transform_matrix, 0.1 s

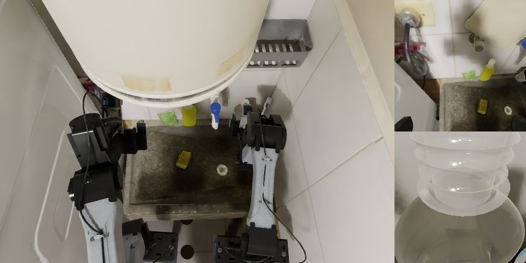R 523 -161 116, 95 8 -31, 9 -100 0, 63. L 273 201 478, 83 0 -56, 1 -100 1, 92. Camera -42 4 1097, 44 1 -90, 6 -100 1
right matrix: 0.306 0.088 0.948 0.523 0.030 -0.996 0.083 -0.161 0.952 0.003 -0.307 0.116; gripper: 0.063
left matrix: 0.557 0.007 0.831 0.273 0.010 -1.000 0.002 0.201 0.831 0.007 -0.557 0.478; gripper: 0.092

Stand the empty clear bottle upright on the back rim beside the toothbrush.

right matrix: 0.307 0.083 0.948 0.522 0.030 -0.997 0.078 -0.160 0.951 0.004 -0.308 0.114; gripper: 0.058
left matrix: 0.556 0.007 0.831 0.273 0.010 -1.000 0.002 0.201 0.831 0.007 -0.556 0.478
